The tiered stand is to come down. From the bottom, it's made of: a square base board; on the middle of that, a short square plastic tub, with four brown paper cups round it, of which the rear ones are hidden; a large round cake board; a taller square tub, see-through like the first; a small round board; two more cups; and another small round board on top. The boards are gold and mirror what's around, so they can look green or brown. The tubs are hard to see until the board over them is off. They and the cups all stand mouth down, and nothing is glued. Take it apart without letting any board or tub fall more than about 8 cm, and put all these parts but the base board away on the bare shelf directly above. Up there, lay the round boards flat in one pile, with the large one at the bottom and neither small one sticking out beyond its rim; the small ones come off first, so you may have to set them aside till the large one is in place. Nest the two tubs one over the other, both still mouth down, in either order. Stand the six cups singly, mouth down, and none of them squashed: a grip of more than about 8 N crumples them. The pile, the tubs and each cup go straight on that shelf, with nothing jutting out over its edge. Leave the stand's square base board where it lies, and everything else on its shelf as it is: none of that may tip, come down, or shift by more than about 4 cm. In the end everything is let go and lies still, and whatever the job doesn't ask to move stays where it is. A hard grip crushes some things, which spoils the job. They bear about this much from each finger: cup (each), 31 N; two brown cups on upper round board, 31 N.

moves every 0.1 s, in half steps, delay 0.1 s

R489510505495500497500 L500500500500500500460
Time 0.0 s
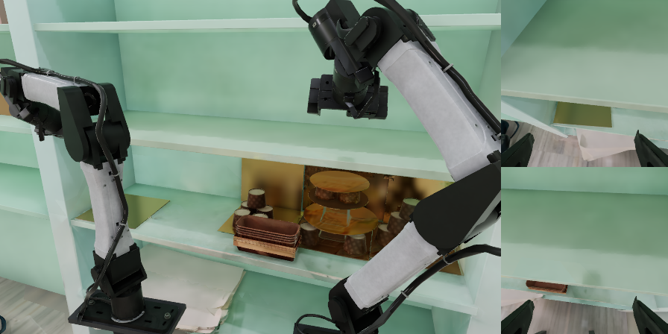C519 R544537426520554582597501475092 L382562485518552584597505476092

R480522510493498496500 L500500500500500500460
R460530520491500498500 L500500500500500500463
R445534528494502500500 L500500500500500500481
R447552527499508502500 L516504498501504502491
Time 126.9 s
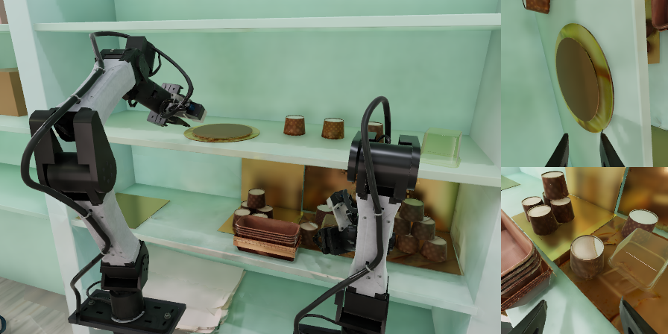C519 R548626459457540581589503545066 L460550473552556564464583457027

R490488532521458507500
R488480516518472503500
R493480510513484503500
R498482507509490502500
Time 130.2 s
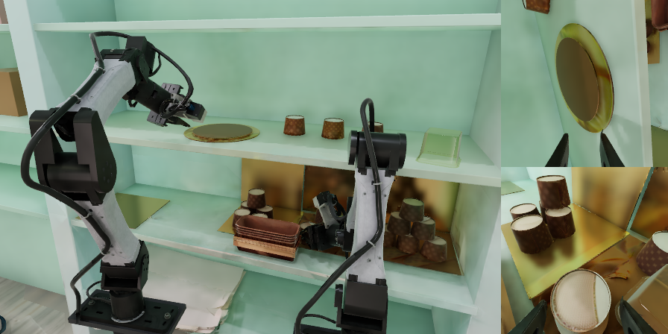C519 R541631475454535582587500549065 L460550473552556564464583457027

R499500498500500500495
R499500498500500500495
R499500498500500500495
R499502498500500500495
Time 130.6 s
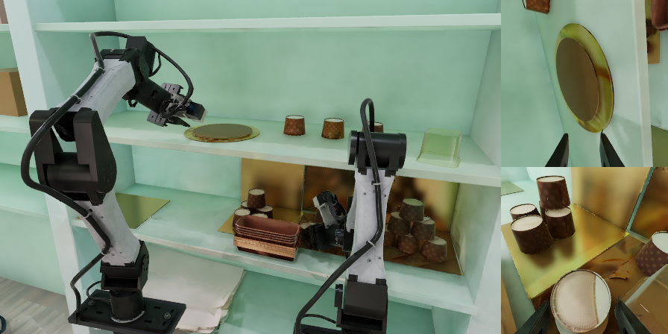C519 R541631475454534582587500549057 L460550473552556564464583457027

R499502498500500500495
R499502498498500501495
R499504496498500501495
R499504496498500501495
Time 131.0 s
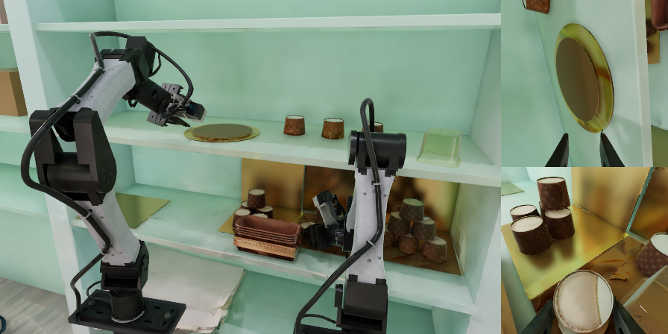C519 R541631475454534582587500549052 L460550473552556564464583457027

R499504496498500501495
R499504496498500501495
R499504496498500501495
R499504498498500501509
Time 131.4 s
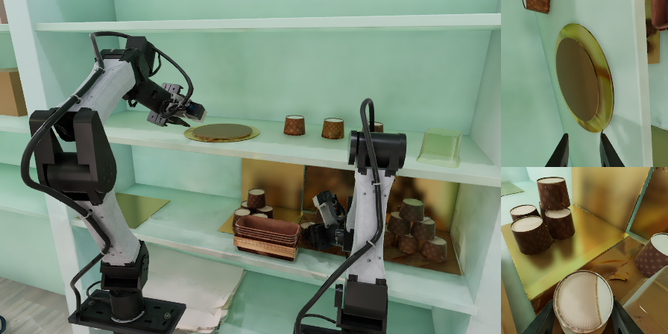C519 R541631475454534582587500549051 L460550473552556564464583457027

R499502498
R506482498504500501500
R512460499510500499500
R519454480506500500500
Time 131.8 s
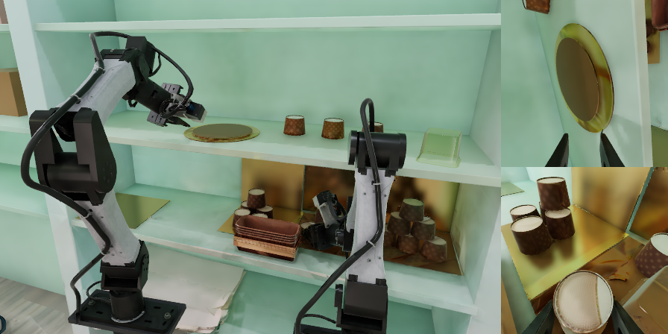C519 R541631475454534582587500549051 L460550473552556564464583457027

R522450461504498501500
R526452451502498499500
R522454446502496499500
R517454466507494496500
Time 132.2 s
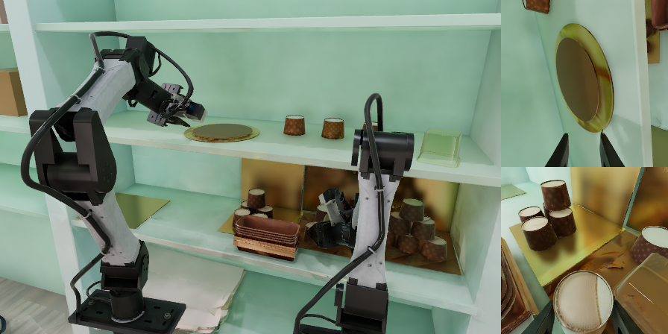C519 R544627467455538581588506547051 L460550473552556564464583457027

R513454486513494494500
R507466496513494494500
R506474500511496495500
R506480500509496495500
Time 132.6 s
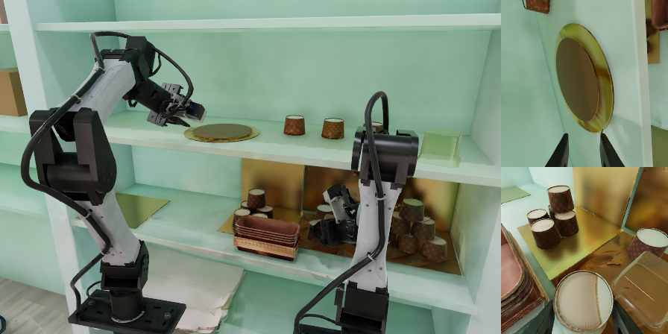C519 R545623465454537581588504548051 L460550473552556564464583457027

R506482500509496495500
R506480500509496495500
R507480502510498497500
R505482503508498498500
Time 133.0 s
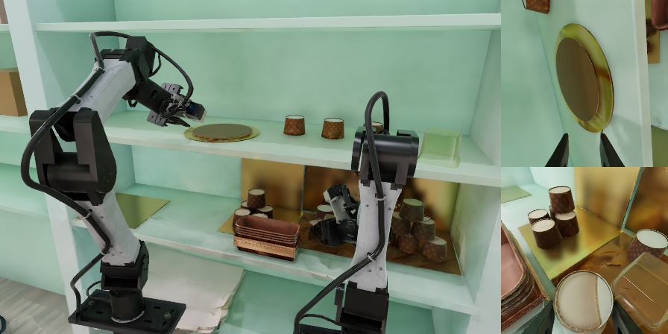C519 R545622465454536581587503548051 L460551473552556564464583457027

R502488501506498498500
R503490503
R501494504
R501496504
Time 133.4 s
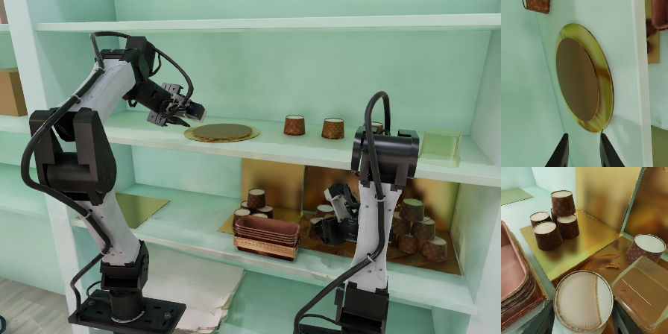C519 R545621464453535581587502549051 L460551473552556564464583457027

R501496504
hold
hold
R495500489498506499500
R491502476493512498500
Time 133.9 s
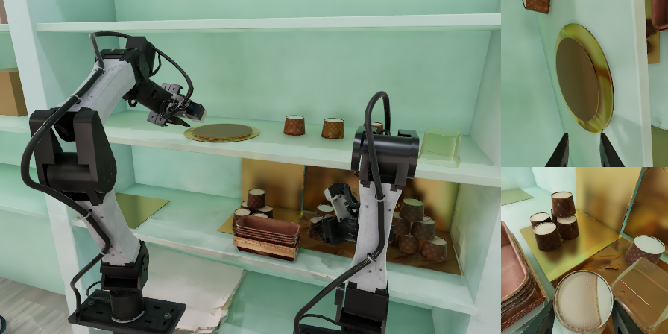C519 R545621465454534582587500549051 L460551473552556564464583457027

R488500451486526496500
R485506433478538496500
R489504430476546496500
R500504434478552496500
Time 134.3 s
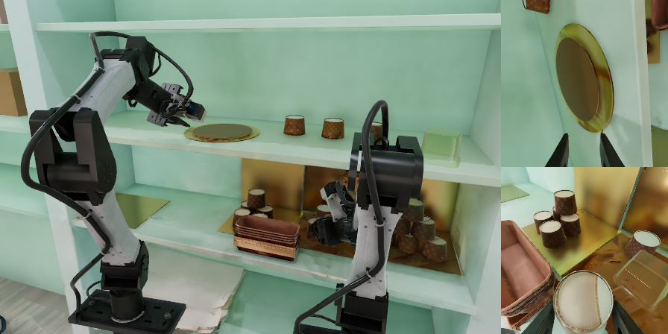C519 R541617455464540585592499539051 L460551473552556564464583457027

R508496440481558497500
R513486444483560499500
R518486445483562499500
R520488445484564500500
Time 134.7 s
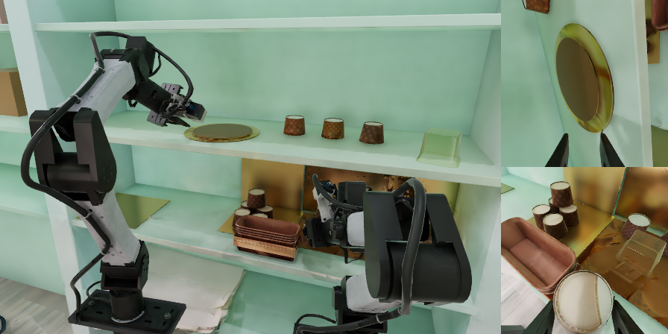C519 R537615443481549585598500522051 L460551473552556564464583457027

R521476448485564500500
R520458453489566499500
R520440459496564501500
R516426462502562501500
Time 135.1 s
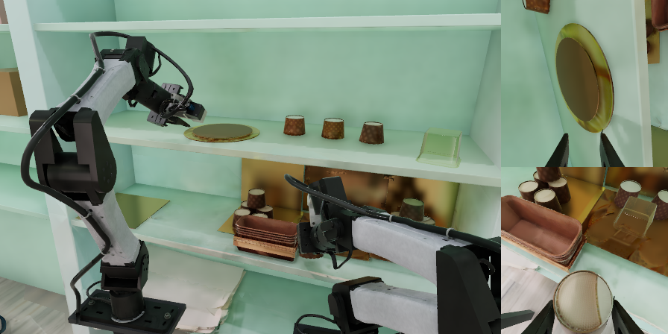C519 R533614431498563578600498504051 L460551473552556564464583457027

R508408471509556504500
R498398478514550504500
R483372492522540506500
R469352502529528508500
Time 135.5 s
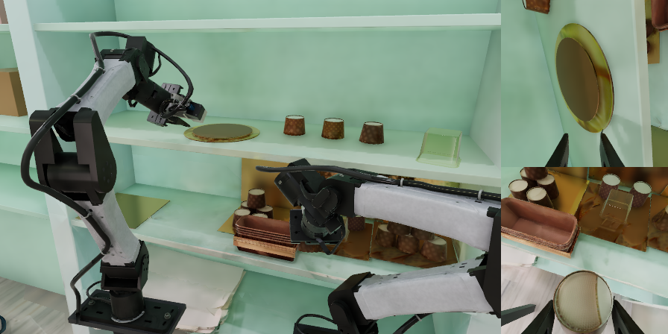C519 R530601424511566574599494490051 L460551473552556564464583457027

R459336518536512511500
R455334525536500509500
R459334530535492505500
R459338532529486500500
